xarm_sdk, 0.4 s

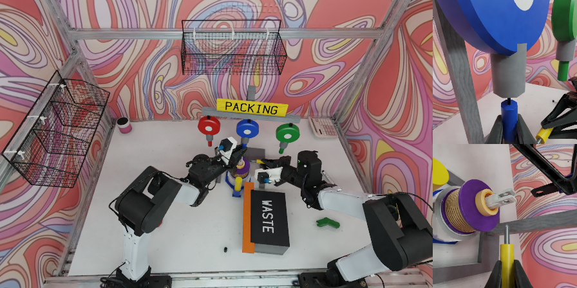R 379 -121 144, 68 64 -36, 51 -7 86, 13. L 400 -40 207, 59 -80 12, -80 -59 -5, 14. Camera -114 67 872, 63 -1 -78, -2 -100 0
right.set_servo_cartesian([379.0, -120.6, 144.1, 112.6, -22.1, 124.4])
right.set_gripper_position(117)
left.set_servo_cartesian([399.7, -39.6, 207.1, -20.5, -82.5, 146.9])
left.set_gripper_position(119)

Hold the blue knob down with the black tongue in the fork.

right.set_servo_cartesian([379.0, -120.7, 144.1, 112.6, -22.1, 124.4])
right.set_gripper_position(0)
left.set_servo_cartesian([400.0, -33.5, 190.7, -25.6, -84.5, 152.5])
left.set_gripper_position(0)
